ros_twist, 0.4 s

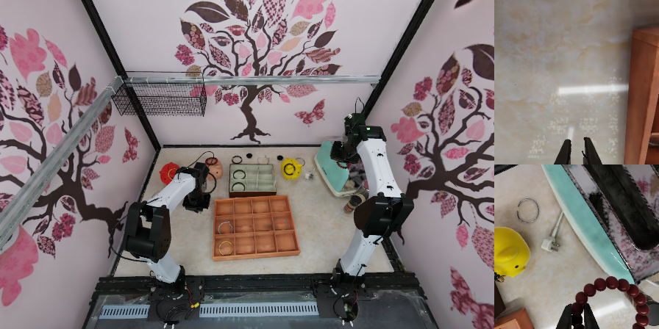R 433 -351 244, 39 -9 -92, -35 -93 -5, 11. L 282 248 81, -3 6 -100, -9 -99 -5, 12. Camera -123 47 883, 64 -1 -77, -1 -100 0

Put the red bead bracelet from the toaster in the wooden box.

right_twist: {linear: {x: -0.123, y: 0.244, z: -0.074}, angular: {x: 0.07, y: 0.07, z: 0.28}}
right_gripper: {position: 0.000}
left_twist: {linear: {x: 0.094, y: 0.245, z: -0.030}, angular: {x: -0.05, y: 0.08, z: -0.92}}
left_gripper: {position: 0.011}
